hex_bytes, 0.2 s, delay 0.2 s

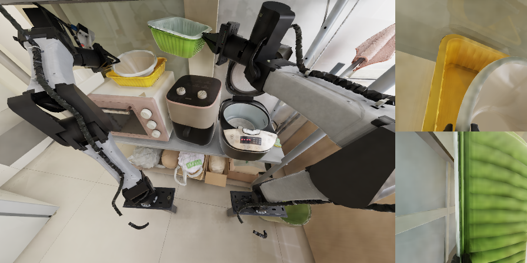R 23 74 465, -78 -19 60, -20 98 6, 4. L -373 167 565, 32 39 87, 88 -46 -12, 16. Camera 557, -2 76 65, 100 3 0

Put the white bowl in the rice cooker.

800800800800800800FFF8008008008077F07FDF9B
